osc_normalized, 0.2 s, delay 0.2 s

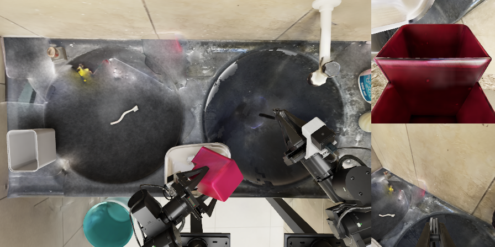R 418 15 279, 78 55 -29, 57 -82 -4, 12. L 246 159 153, 59 -77 -25, 77 45 45, 79. Camera 436 214 873, -6 1 -100, 0 -100 -1

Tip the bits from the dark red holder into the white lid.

[0.000, 0.000, 0.000, 0.000, 0.000, 0.000, 0.85, 0.000, 0.002, 0.002, 0.004, -0.003, 0.001, -0.57]
